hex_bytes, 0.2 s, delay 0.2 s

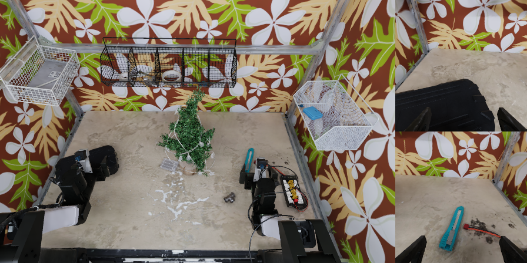R 241 765 449, 13 22 97, 99 -9 -11, 91. L -406 749 474, -9 22 97, 100 1 9, 77. Camera 877, 0 77 64, 100 0 0

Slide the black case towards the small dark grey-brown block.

7F37C97B28737917C50008627308797B77357FB7EB
